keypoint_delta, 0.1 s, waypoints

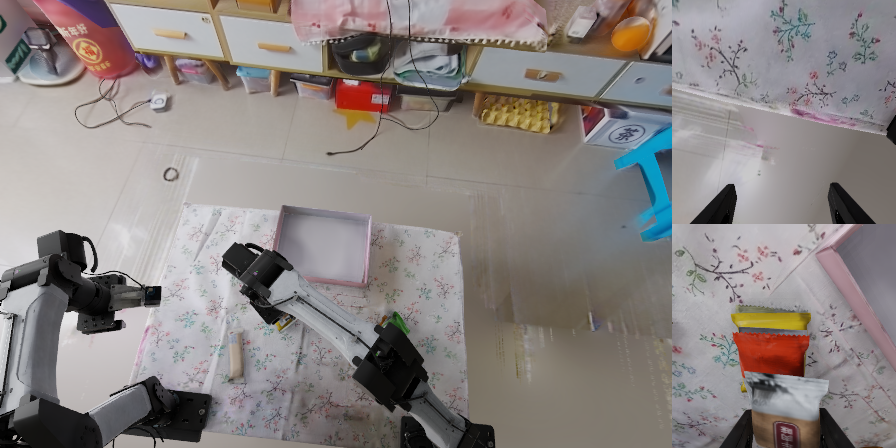R -106 835 176, 0 100 1, 74 -1 68, 43. L -445 796 154, 0 100 0, 15 0 -99, 62. Camera 920, 1 91 41, 100 -2 0

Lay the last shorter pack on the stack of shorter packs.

R491514501504500502497501495 L501500501499499494499500503
